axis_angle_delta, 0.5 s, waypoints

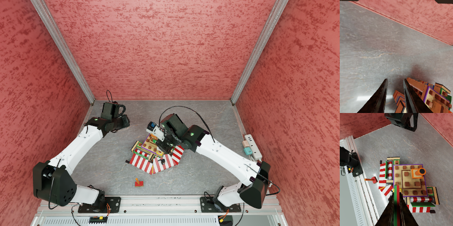R 223 10 244, 27 59 -76, 90 -44 -2, 7. L 382 203 194, 63 -16 -76, 14 -94 31, 32. Camera -122 -36 893, 63 -1 -77, -1 -100 1

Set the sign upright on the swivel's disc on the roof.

right position: 0.2 0.4 -1.8; rotation: -0.26 -0.23 -0.94 1.1; gripper: 0.0
left position: 0.0 0.0 0.0; rotation: -0.42 0.30 0.86 0.7; gripper: 3.2
